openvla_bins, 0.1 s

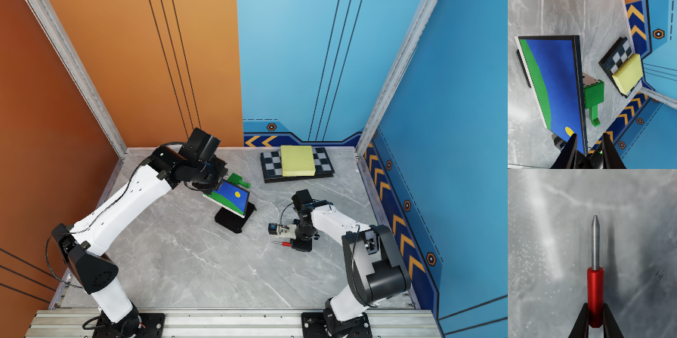R 144 268 897, -18 61 77, 16 -75 64, 12. L -96 25 774, 34 14 93, 45 -89 -3, 24. Camera 896, 0 -64 -77

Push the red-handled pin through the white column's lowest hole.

124 128 130 128 129 130 0 128 128 128 128 128 128 67
